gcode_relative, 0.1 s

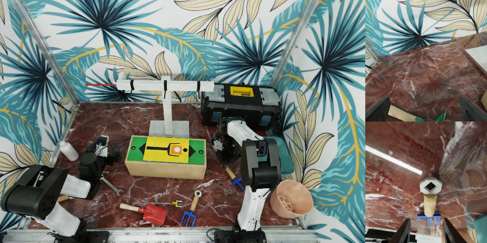R 300 -294 58, -25 -13 -96, 50 -87 -1, 44. L 376 267 107, 97 -3 -23, -8 -97 -21, 95. Camera -108 -64 896, 62 -2 -78, 0 -100 2

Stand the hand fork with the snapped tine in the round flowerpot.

T1 G91 G1 X0.7 Y-0.5 Z-4.2 A0.2 B-0.5 C0.0 S44.4
